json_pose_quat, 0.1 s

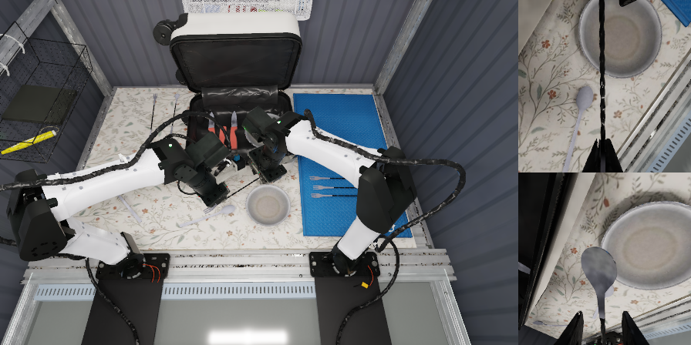R 227 -60 127, 4 24 -97, -81 -55 -17, 34. L 155 45 135, 5 -34 -94, -80 -58 17, 6. Camera -179 -47 827, 52 -1 -86, -1 -100 1
{"right": {"position": [0.227, -0.060, 0.127], "rotation": [0.118, -0.881, 0.457, 0.037], "gripper": 0.034}, "left": {"position": [0.155, 0.045, 0.135], "rotation": [0.144, 0.882, -0.438, 0.099], "gripper": 0.006}}

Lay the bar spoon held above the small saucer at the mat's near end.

{"right": {"position": [0.221, -0.055, 0.125], "rotation": [0.121, -0.883, 0.450, 0.050], "gripper": 0.033}, "left": {"position": [0.155, 0.044, 0.135], "gripper": 0.000}}
